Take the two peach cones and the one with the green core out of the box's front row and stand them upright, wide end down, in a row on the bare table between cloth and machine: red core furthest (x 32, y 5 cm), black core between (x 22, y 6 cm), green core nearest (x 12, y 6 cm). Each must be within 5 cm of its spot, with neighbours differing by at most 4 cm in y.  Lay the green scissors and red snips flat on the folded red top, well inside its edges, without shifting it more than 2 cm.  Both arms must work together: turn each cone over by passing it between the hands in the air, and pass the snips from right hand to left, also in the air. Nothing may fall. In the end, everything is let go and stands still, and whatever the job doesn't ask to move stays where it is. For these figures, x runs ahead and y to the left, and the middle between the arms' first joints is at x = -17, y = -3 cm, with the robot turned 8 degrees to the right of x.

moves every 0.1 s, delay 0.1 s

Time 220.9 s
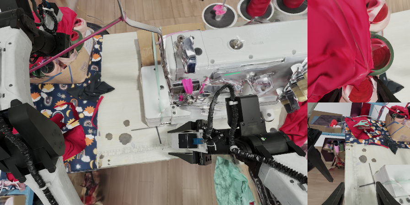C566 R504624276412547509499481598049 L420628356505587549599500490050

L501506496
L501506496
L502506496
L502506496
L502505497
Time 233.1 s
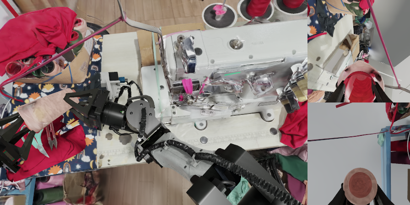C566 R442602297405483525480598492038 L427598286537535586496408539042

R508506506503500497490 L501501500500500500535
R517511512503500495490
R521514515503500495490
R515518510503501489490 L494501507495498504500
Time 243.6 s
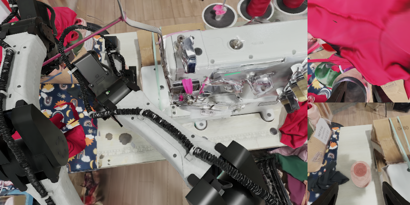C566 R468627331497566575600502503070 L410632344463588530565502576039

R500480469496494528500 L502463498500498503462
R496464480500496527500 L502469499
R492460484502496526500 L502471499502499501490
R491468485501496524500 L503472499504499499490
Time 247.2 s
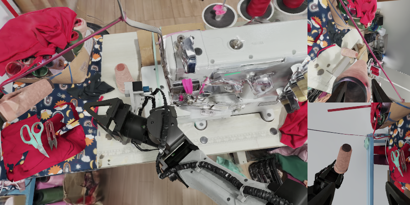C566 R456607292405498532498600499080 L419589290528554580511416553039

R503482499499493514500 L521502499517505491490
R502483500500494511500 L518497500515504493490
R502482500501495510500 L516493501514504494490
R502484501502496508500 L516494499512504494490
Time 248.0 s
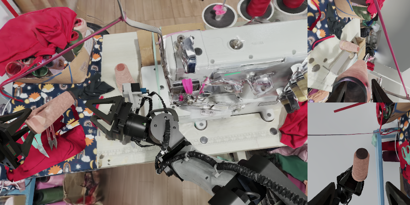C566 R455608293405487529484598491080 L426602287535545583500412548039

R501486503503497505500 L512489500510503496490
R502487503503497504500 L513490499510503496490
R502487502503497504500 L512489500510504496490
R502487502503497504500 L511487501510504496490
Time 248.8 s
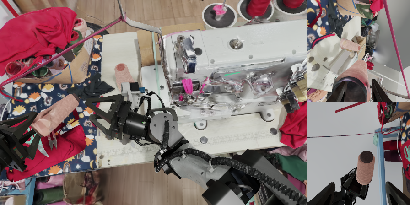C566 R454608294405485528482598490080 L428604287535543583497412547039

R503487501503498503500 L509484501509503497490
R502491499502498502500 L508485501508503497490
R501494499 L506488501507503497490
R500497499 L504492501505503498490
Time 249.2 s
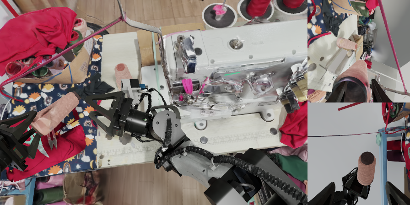C566 R455605294405482526480598492080 L429602287537539585497410543039

R500498500 L502496501503502498490
hold
hold
hold
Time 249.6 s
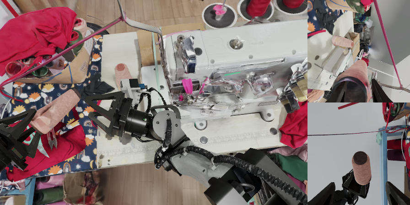C566 R455605294405482525480598492080 L430600287539534585496408539039

L499502500
L499502500
L499502500
L499502500
L499502500
L499502500
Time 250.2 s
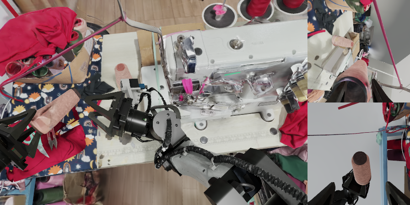C566 R455605294405482525480598492080 L430600287539534585496408539039

L499502500
R490497504500501500500 L500502499
R482496507 L500502498
R481499507499502499500 L500501498
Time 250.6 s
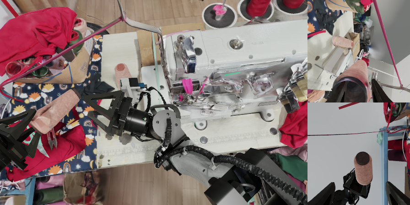C566 R454602295405480525478597494080 L430600287539534585496408539039

R480509507497502497500 L501501498
R478520505494502495500 L501501498
R477522506494502494500 L501501498
R479521506495502495500 L502501498
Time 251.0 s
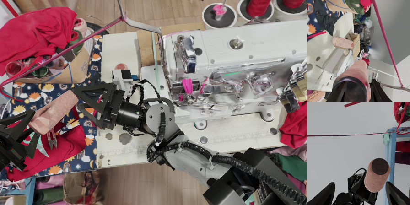C566 R450597296406477524475597497080 L429600287538534586497408538039

R482519507495503495500 L504500499
R483517507496503496500 L505500499
R484513507497503496500 L505500499
R484511507498503497500 L505500499
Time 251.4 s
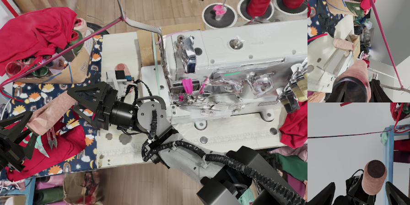C566 R447599296405480523478597493080 L428601286537535586497408538039

R485509507499504498500 L505500499
R488509505500504498460
R491509503500503498460
R493506502501503499460 L496501500499498503490
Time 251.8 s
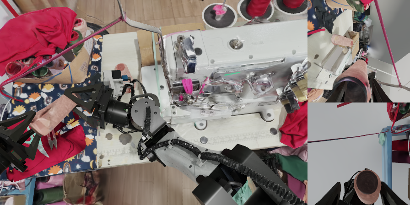C566 R444601298404483523480598490051 L430600286540532586494408538039

R495498502503503501460 L495504500498498503490
R495497502503503502462 L495504500498498503490
R495497502503503502462 L495504500498498503490
R496497502503503502462 L496503500498498503490
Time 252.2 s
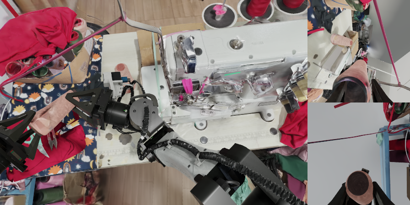C566 R444603298404484524482598489038 L430600286540532586495407538039

R497495502503503502490 L497502500498498502490
R499493501504503502490
R500493501503502502490
R501493501503501502490
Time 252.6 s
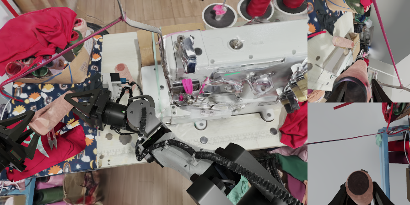C566 R442604298404485525482598490038 L429600286539534586496408538039

R501493501503501502490
R501494500503501502490
R501494500503501501490
R501495500
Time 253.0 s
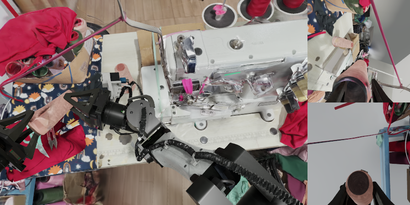C566 R442603298405484525481598490038 L429600286538534586497407537039

R501496500 L501502499
R501496500 L501502499
R501496500 L501502499
R501496500 L501502499
R501496500 L501502499
R501496500 L501502499
R501496500 L501502499
R501496500 L501502499
R501497500 L501502499
R501497500 L501502499
R500497498502499500490 L501502499499500499540
R500497495503497500490 L501502499499500499540
R509504505503499498490 L501501500500501499535
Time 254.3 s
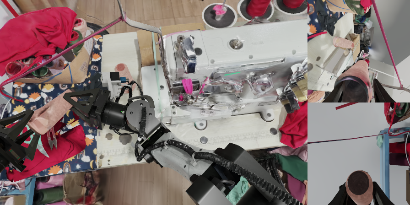C566 R442602298405482526480598496038 L429601286538536585495409541060

R519520513497500493490 L499495503505502502500
R521524514494499493490 L498494504506502503500
R518531512493501486490 L490497510502503509500
R512537505493502480490 L482500517497503515500
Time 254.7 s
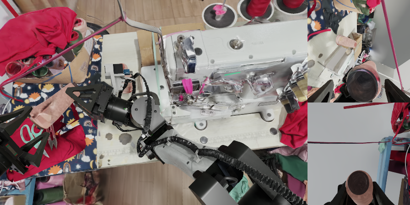C566 R446600302406480528482598510038 L430602285538538584493410544079

R504544495492502473490 L474498526494505520500
R503551492490503470490 L470495532493506522500
R504559493488504467490 L468495534493506523500
R503567491486504465490 L469497534492506523500
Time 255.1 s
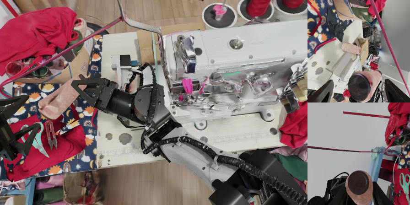C566 R449598305407488536497597524038 L423602293535551579509415551079

R503571489485504464490 L469498533491506522500
R505568488486504465490 L469498534491506522500
R507562489488504466490 L469499534491506522491
R510557489489504467490 L470501533490506522491
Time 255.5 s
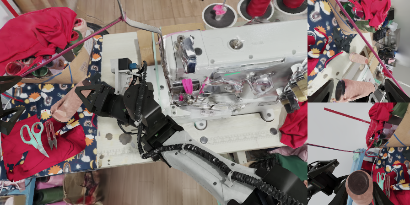C566 R449607306411511545526592528038 L415600303527565571528424559077

R514554490489504468490 L471503533490506522495
R516553489489505468490 L471504534490506523500
R519552490489505468490 L472507534490506523500
R520551489489506468490 L472508534490505523500
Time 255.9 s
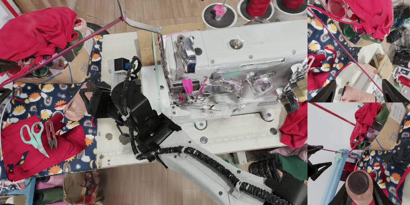C566 R451613308420530553551580532038 L407600314517577562546439564071

R523550489489506469490 L473512534490505523500
R525549489489507469490 L474514535490505523500
R526549489490507469490 L477520535491505523500
R527549489490507469490 L479524535491504524500
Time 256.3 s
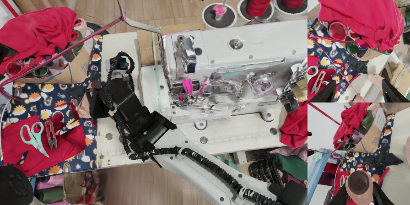C566 R454617311434544562572562533038 L401602325502585553561457567071

R528550490490508469490 L483530533491504524500
R529553490490509469490 L483531535492504525500
R530557491490509469490 L485533537494505524500
R530561491490510469490 L485533538495505523500
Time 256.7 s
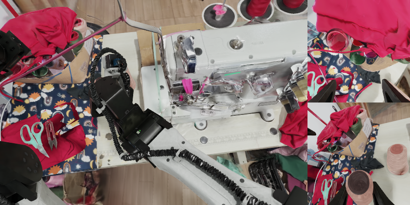C566 R458616314450550571586541532038 L401612332489591541571478567071

R526562488487508474490 L485523532498503519500
R526562488487508475490 L489523529499503515500
R525558488488508476490 L491520526500503512500
R523555488488507478490 L493519524500503510500
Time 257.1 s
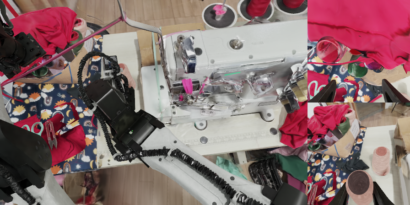C566 R462620316466554577594521527038 L401620338478591535576493565071

R520555488489507480490 L493517521501503508500
R518556489489507481490 L492513518502502506500
R516558487488506484490 L491508515503501505500
R515559484486504487490 L491508513503501504500
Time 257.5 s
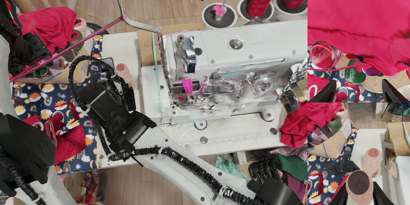C566 R464622318477554581597507523038 L401623340474591534577498564071

R515557482485504490490 L492508513502501503500
R515556482484503492490 L493508513502501503500
R515558481484503493490 L494508511502501502500
R515560480483503493490 L495503510503501502500
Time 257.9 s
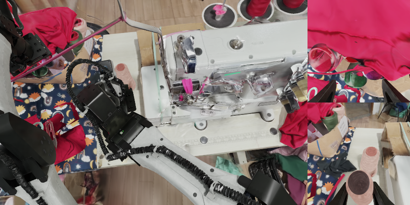C566 R465625318481554582598502522038 L400625342473590533577499564071

R515561480483503493490 L497497507503501502500
R515560479483503493490 L498497504
R516559479483503493490
R516557479484503493490
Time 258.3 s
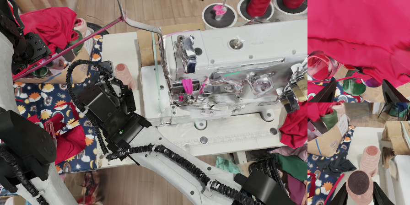C566 R465626319481554582598501522038 L399625344472589536578499563071

R516557479484503494490
R516557479484503494490
R516557479483503493490
R514551480484503494490
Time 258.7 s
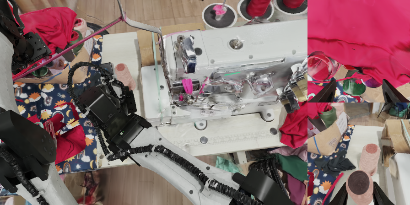C566 R466629318482556581598500522038 L399625344472589536578499563071

R511537483487503496490
R509523486490502499490
R506513490492502500490
R504508493495501500490
